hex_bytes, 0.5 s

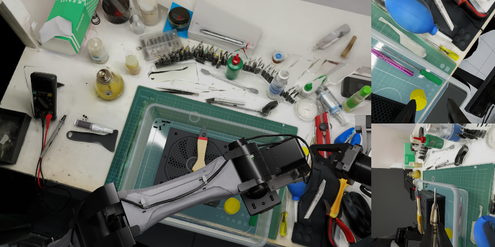R 284 818 193, -74 44 51, 45 89 -11, 7. L 162 856 92, 28 94 -18, 34 -27 -90, 42. Camera 963, 0 96 29, 100 0 0

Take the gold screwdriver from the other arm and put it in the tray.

800800800800800800FFFA2F83A7066D7A0543A8D0
